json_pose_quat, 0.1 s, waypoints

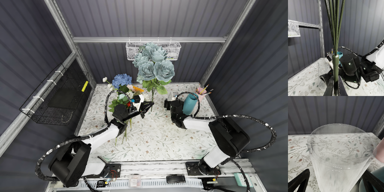R 436 -178 130, 94 -16 -30, -15 -99 7, 93. L 297 8 293, 37 -92 16, -93 -37 1, 7. Camera -51 59 790, 63 -1 -78, -2 -100 0
{"right": {"position": [0.436, -0.178, 0.130], "rotation": [0.072, 0.805, -0.040, 0.588], "gripper": 0.093}, "left": {"position": [0.297, 0.008, 0.293], "rotation": [0.429, 0.538, -0.360, 0.630], "gripper": 0.007}}

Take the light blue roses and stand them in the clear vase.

{"right": {"position": [0.377, -0.169, 0.187], "rotation": [0.064, 0.789, -0.059, 0.608], "gripper": 0.094}, "left": {"position": [0.297, 0.007, 0.292], "rotation": [0.428, 0.541, -0.360, 0.628], "gripper": 0.000}}
